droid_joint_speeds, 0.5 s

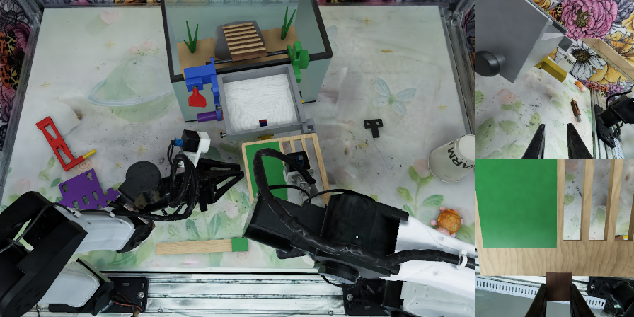R joints 72 78 82 -85 14 62, 112 -86 214, 28 6 -96, 16 -99 -2, 23. L joints -36 91 15 69 35 -30, 231 21 130, 33 -94 -10, -76 -32 56, 23. Camera -1 3 844, 34 2 -94, 1 -100 -2

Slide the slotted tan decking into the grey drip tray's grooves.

[-0.05, 0.06, -0.03, 0.09, -0.01, -0.06, 1.00, 0.00, 0.00, 0.00, 0.00, 0.00, 0.00, 0.75]
